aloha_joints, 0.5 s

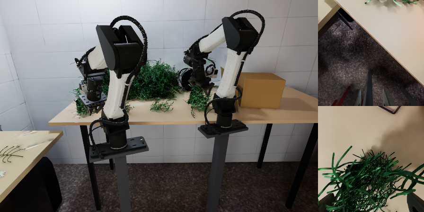R joints 5 79 52 -53 21 83, 259 -271 163, 20 -35 -92, -97 -19 -13, 93. L joints 19 60 34 -40 -2 -6, 218 314 138, 37 17 -91, 43 -90 1, 29. Camera -587 265 471, 88 -29 -38, -32 -95 -1
[0.337, 1.053, 0.590, -0.691, -0.037, -0.105, 0.30, 0.081, 1.371, 0.914, -0.933, 0.371, 1.447, 0.99]

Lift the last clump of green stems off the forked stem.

[-0.500, 1.084, 0.634, -0.792, -0.268, -0.660, 0.38, 0.082, 1.381, 0.888, -0.895, 0.375, 1.467, 0.87]
